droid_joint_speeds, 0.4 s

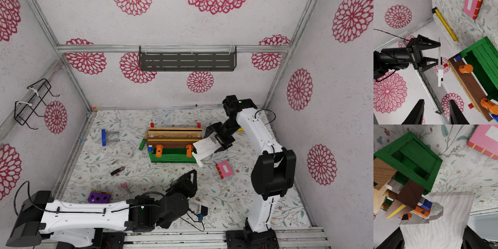R joints 10 108 103 -82 -29 62, 340 -161 195, -3 49 -87, -79 -55 -28, 73. L joints -83 81 55 -3 -51 95, 171 -65 253, 84 -47 -28, 2 54 -84, 34. Camera -117 -51 881, 64 0 -77, -1 -100 -1

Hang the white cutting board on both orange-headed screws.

[0.00, 0.00, 0.01, 0.00, 0.00, 0.00, 0.66, 0.00, 0.00, 0.00, 0.00, 0.00, 0.00, 0.62]
